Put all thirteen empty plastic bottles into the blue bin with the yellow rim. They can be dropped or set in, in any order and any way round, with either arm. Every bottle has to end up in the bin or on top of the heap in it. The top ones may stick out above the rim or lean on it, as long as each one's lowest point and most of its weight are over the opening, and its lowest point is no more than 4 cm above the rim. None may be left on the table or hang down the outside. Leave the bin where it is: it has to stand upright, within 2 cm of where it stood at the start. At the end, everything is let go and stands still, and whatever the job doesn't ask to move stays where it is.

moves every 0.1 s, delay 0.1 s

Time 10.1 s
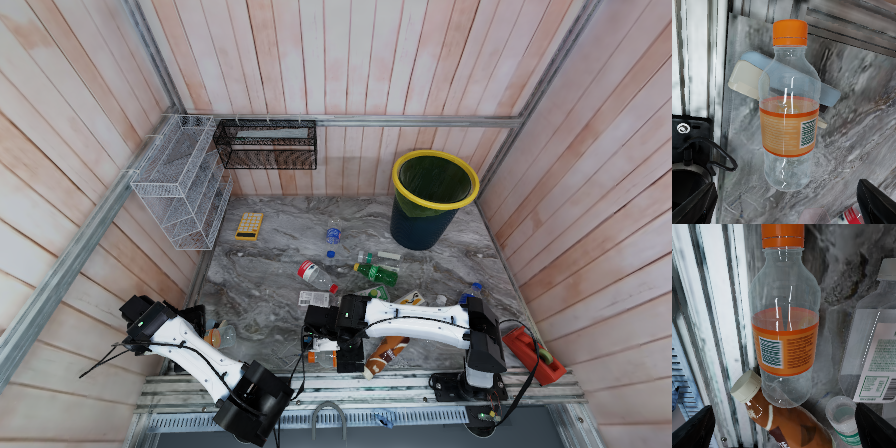C551 R508695300503600498495502600090 L411686303495598518477481595091

L501502500
hold
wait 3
R499518500 L499516505
R499535501500498500500 L498532509501502501500
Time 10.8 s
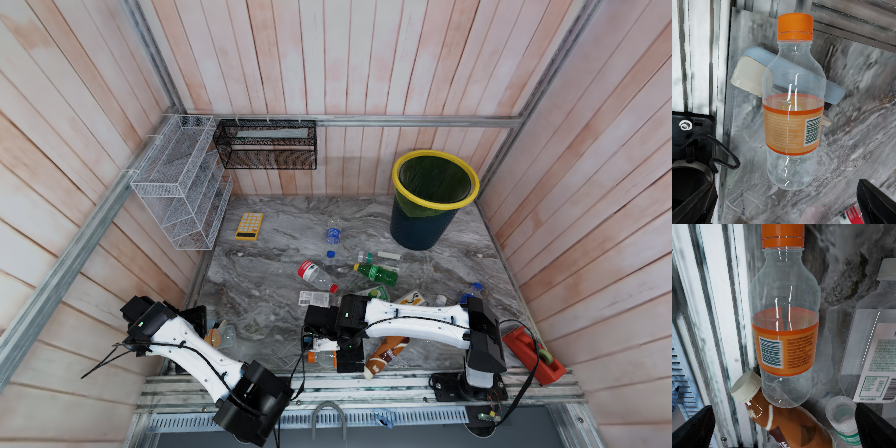C551 R508696300503600498495502600090 L412687303496598518477482596091

R499556500 L496550513
R496567501 L490556517502501503500
R491558502 L486543518503500506500
R489547503501498502500 L483529517504499507500
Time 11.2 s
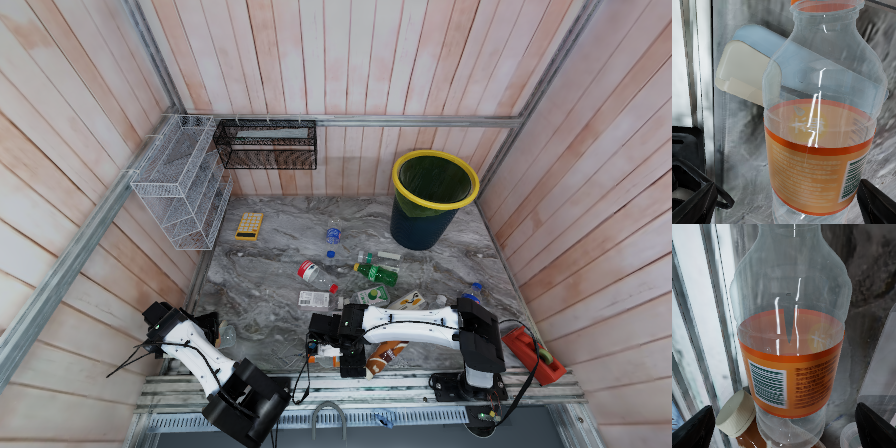C551 R510709299505600498495503600090 L415703304502599515479486597091

R489530503501498503500 L482512514505498508500
R492520502 L484503511504498507500
R496516501500498500460 L488500507503499505460
R499515500500499499460 L492500504502499504460
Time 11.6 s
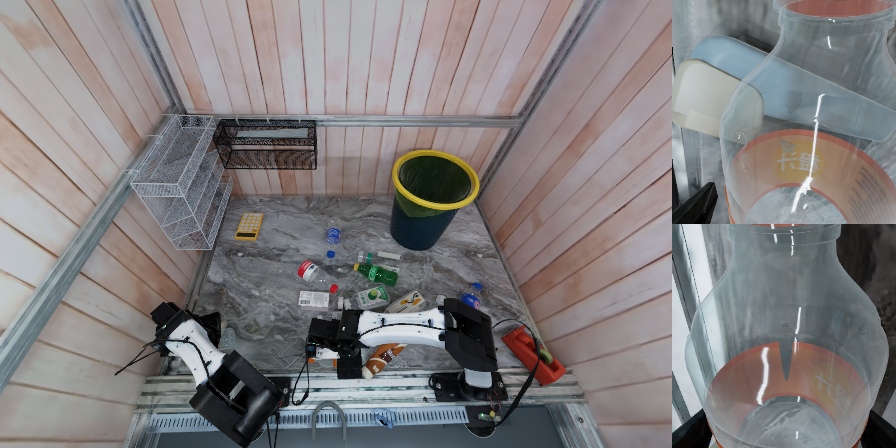C551 R508716300502600498495502600080 L412709307499599517479483596081

R501514500500499498460 L494499503501499503460
R502513500500499497460 L496498502500499503460
R502502500500499497460 L496487501500500502460
R502491500500499497460 L496476501501500502460
